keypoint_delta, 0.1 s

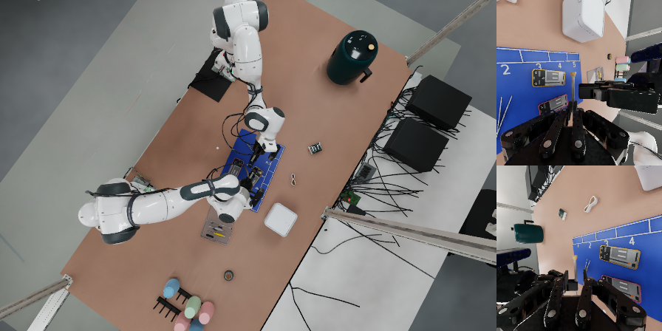R 28 1217 116, 35 70 62, -37 71 -60, 36. L 9 1227 154, -37 71 -60, -37 -71 -61, 9. Camera 1423, 0 99 12, 100 0 0

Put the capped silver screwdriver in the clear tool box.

R507509509502504494505497499 L500500500503505505497494494
